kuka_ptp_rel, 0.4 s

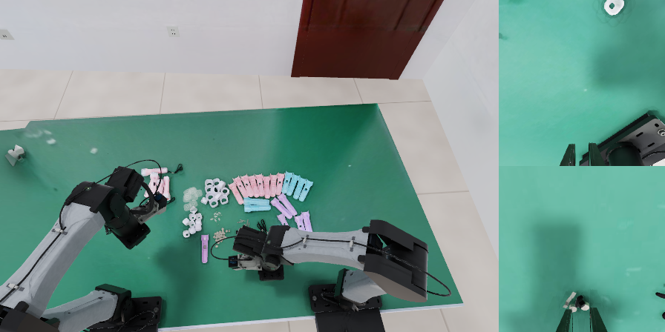R joints 66 86 43 -46 0 -22, 93 -98 30, 2 3 -100, 100 -3 2, 15. L joints -17 70 59 -79 0 28, 171 255 145, -1 0 -100, -71 -70 1, 12. Camera -85 -31 900, 52 -3 -85, -7 -100 0

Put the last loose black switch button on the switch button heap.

R: PTP_REL {A1 0.19, A2 2.53, A3 0.15, A4 0.88, A5 -0.06, A6 -0.03}
L: GRIP(11.7)
